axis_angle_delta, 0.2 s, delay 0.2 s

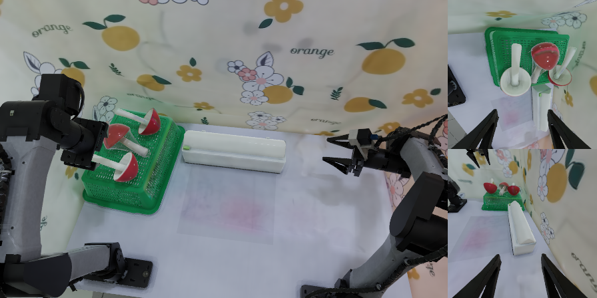R 367 -245 199, 23 95 -21, 97 -21 11, 59. L 237 344 279, 32 4 -95, 94 -8 32, 69. Camera -69 -8 864, 51 7 -86, 14 -99 0

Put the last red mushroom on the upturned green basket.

right position: 0.0 0.0 0.0; rotation: 0.11 0.99 0.10 0.1; gripper: 6.0
left position: 0.0 0.0 0.1; rotation: 0.00 -0.64 0.77 1.6; gripper: 7.0
